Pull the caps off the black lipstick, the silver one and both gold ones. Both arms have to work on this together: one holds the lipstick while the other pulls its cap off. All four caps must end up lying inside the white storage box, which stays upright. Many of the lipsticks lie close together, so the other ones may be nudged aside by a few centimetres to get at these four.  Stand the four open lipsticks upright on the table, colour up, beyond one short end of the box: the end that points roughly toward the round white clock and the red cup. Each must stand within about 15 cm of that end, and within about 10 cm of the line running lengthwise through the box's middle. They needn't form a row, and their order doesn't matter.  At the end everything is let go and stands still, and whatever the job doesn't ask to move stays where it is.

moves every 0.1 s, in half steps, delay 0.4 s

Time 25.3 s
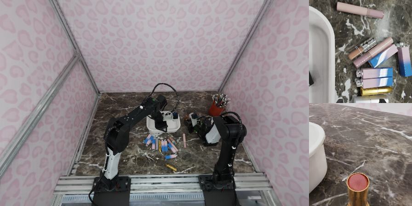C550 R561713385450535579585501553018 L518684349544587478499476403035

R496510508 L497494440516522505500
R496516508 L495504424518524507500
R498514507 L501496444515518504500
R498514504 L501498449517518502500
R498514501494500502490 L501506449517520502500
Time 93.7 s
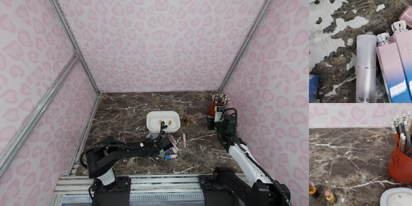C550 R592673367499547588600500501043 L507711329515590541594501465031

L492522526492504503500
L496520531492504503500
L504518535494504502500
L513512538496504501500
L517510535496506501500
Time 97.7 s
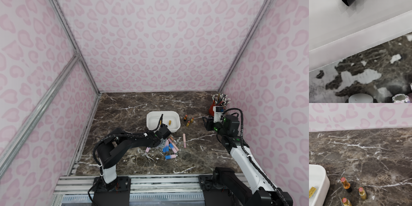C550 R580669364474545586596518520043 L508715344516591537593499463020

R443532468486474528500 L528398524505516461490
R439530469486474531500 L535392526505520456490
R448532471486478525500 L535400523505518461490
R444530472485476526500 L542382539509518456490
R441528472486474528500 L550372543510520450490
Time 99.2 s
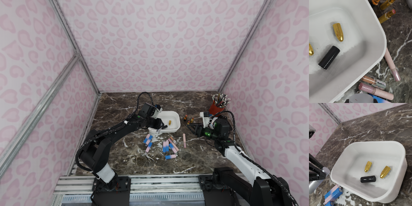C550 R552676354427534559566558548043 L513683359568570522570449450020

R461496482491464537500 L557402522517526432490
R464496479491464537500 L549408515514526432490
R470494477493466533500 L542422506514524439490
R475488476496470531500 L537426502513522445490
R480488477498474524500 L532426499515518454490
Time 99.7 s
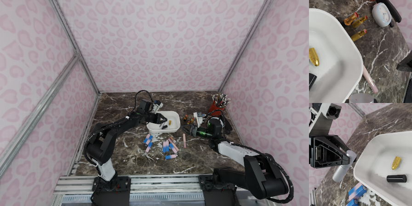C550 R542678353413522543545573552043 L520678365587548513547431445020

R480490480497478520500 L529426498517516460490
R481492482496480515500 L526432495516514465490
R482492486497484512500 L525438494516512471490
R490496490498488507500 L520446493516510478490
R496498491498492504500 L512448493515508484490
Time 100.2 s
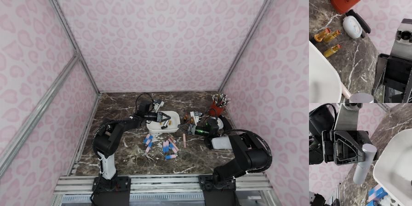C550 R537678353405507529523581554043 L526676367597523505522420444020

R499504488497494502500 L510450493515506486490
R500510490494496502500 L510454493513506488490
R500512490493496500500 L510458493513506490490
R500516490492496499500 L508462494511504492490
R500516490492496499500 L506468495510502493490
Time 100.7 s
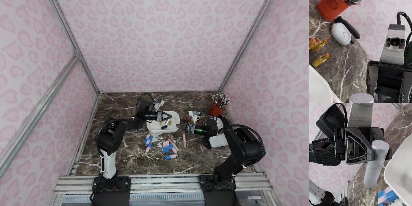C550 R535676352403501523514581557043 L527674368599513503512419442020

R500514493492498499500 L504472499508502494490
R501514494493498500500 L501478502505500496490
R502510496 L500482503
R502508496 L500484503
L500486503
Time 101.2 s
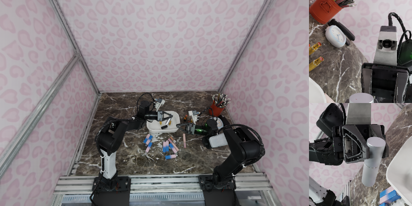C550 R534676352402501521513581557043 L528671367600509501508421439020

R500496500 L500488503
R501496502 L500494503
R501496502
L498504501
L498504501
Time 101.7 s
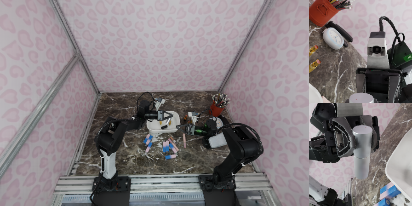C550 R534678351402501520512584554043 L529669367600508501507422438020

L498504501
L500504500
hold
hold
hold
hold
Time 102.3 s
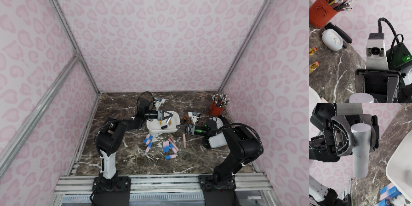C550 R534677351402501520512583554043 L529668367600508501506422438020

R480494513
R459488526
R460488527
R458490534
R464500535495506496500
R470504530493506498500
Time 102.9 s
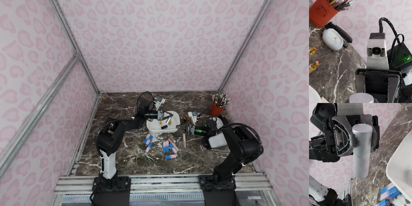C550 R533677351402501520512583555043 L529668367600508501507422438020

R472502529496506498500
R473506528496506498500
R476504525496504498500
R477500522
R480500523
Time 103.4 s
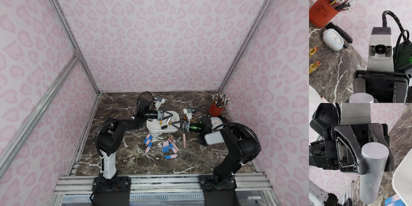C550 R526674355402500519511582556043 L529668367600508501507422438020

R478502521
R477502520
R477504520
R479502518
R485504516
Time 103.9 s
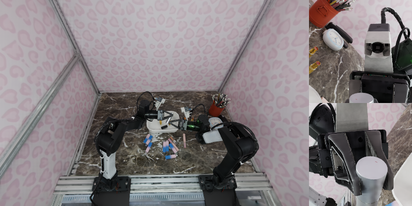C550 R523673357402500519511582556043 L529668367600508501507422438020

R490504513
R491504512
R491504512
R493504510
R493504508
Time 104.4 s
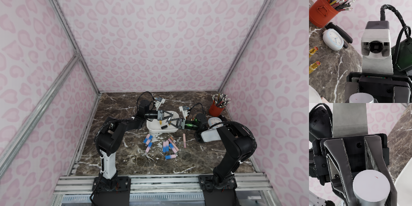C550 R520673359402501520512583555043 L529668367600508501507422438020

R496504505
hold
hold
hold
R502498499502500499460
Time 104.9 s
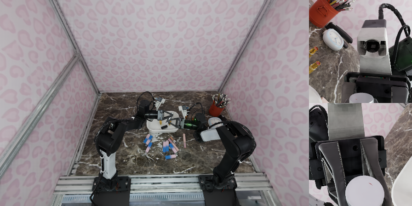C550 R520674360402501520512583554043 L529668367600508501507422438020

R502498499502500499460
R503498498502500499478
R504496495503500500480
R496508481503500500480 L508490517
R488520464503500500480 L516478531
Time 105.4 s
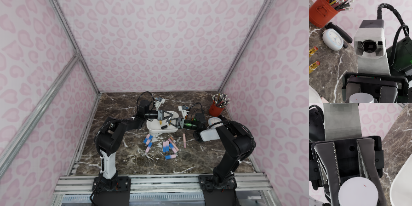C550 R519674360402502521513583554022 L529668367600508501507422438020

R483528455 L521470542
R479536446 L523464550
R474544439498492497490 L522462559499492498490
R468552431496486495490 L522458566499486498490
R465556427496480491490 L520456570500480497490
R463562421494476489490 L521454574500476497490
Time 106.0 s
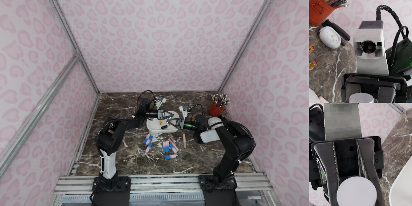C550 R520674361404499527515582555020 L530667367600509495504422437020

R489534456498490494490 L513484550497486500490
R500516477 L509506536492492503490
R502510483 L507516530492496503490
R500510483 L509520528491496504490
R498508481 L510522527491498504490
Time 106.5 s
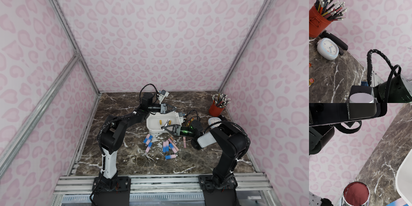C550 R514680351402502521513583554020 L534658373600507498504424435020

R500506483 L509522526492498503490
R503502488 L508522521492498503490
R504500492 L505526516492498503490
R505498494 L505526516492498503490
R505500494 L505526516492500503490
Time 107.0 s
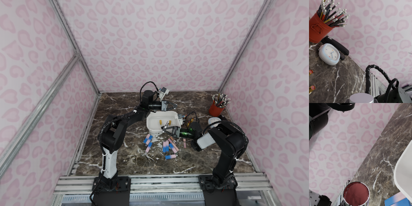C550 R513683349402504520514583553020 L535656376600506500505424435020

R505500494 L504524515492500503490
R505500494 L502522513495500504490
R502498496 L500514507
L498502504
L497496502
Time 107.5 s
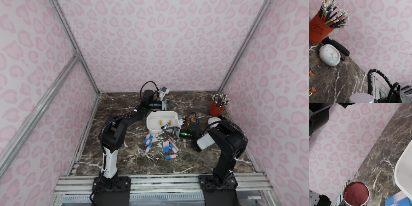C550 R513683348402503521514583554020 L535656378600507500506423436020

hold
hold
hold
hold
hold
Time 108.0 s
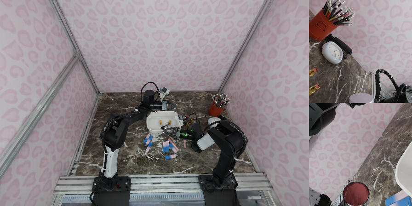C550 R514683348402502521514582555020 L535659379600508501507422438020

R521506494504504495490 L481494504503504508490
R543510490509510488490 L462492509508510517490
R569512495514514482490 L440500507511514524490
R583506507522516479490 L429514496510518530490
R586508515523516478490 L429534479507520532490
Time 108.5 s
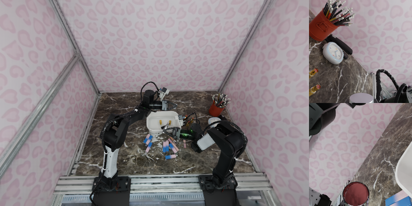C550 R514683348402502521514582555020 L535659379600509501507422437020

R584522512519512476490 L437552463505524534490
R582530509515508474490 L442568456504524535490
R580530510515506474490 L447582453501524534490
R580530510515506474490 L452596453498524537490
R577534509514506475490 L453598455502522539490
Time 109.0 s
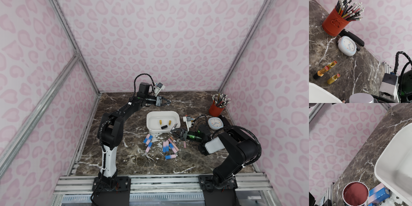C550 R528684349406510534529575560020 L524657384597523498515431429020

R576536508512504476490 L457592460503520538490
R573536510513504478490 L461590459506520538490
R571532514515504476490 L465588464506520538490
R569528518518504477490 L467588467508520537490
R566532525519506476490 L472596469507520540490
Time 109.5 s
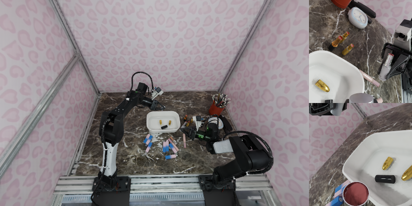C550 R545689354414520546548562563020 L515669380590542488518440422020

R566538528521508474490 L475604466510522543490
R548532521517504480490 L480588470505518536490
R544530525522508476490 L486590468506520541490
R541528531528512471490 L487592467505522544490
R541530534532518466490 L487590470507524550490
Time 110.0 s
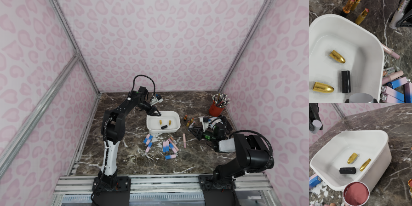C550 R561697359423528557563547562020 L509683377577561484522451415020

R538532531533522465490 L487584472510524553490
R531526524535524463490 L484566479513524553490
R528518527537524462490 L483556480514524555490
R519506526535520466490 L481548482511518547490
R517498530532516473490 L480546480506514541490
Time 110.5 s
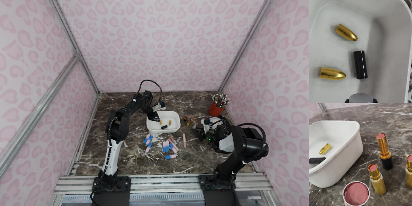C550 R569706363433534566574530560020 L508697374558579482520465409020

R516494525525512484490 L477542480497508530490
R513496520518508491490 L481538482496504521490
R508496514512504496490 L485532484492502513490
R503502510508500497490 L490530480493500510490
R500508510 L492534479492500509490
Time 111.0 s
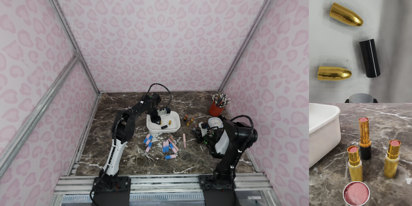C550 R572713365448536578584507553020 L508704374535593486514480403020

R499512508 L493536478490500507490
R499510506 L492534479490500507490
R498510501 L490530477490500507490
R497512500 L492526476490500507490
R497512500 L492524476490500507490
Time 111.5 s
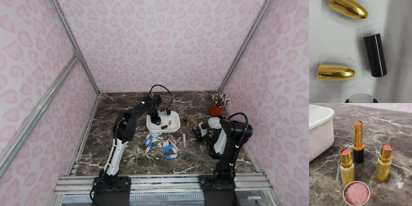C550 R574713367451532581586500552020 L508707374531594487514482403020

R497512500 L492522476490500507490
R499510498 L493520480492498506490
R499512496 L494514485494498505490
R499510496 L497508490
R499510496 L501502494
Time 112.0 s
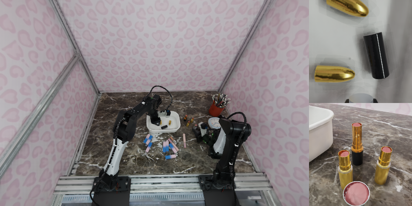C550 R573713368451531581585499552020 L507709374530594487514482403020

R501510494
R501510494
R499510496
R501510494
R501510494
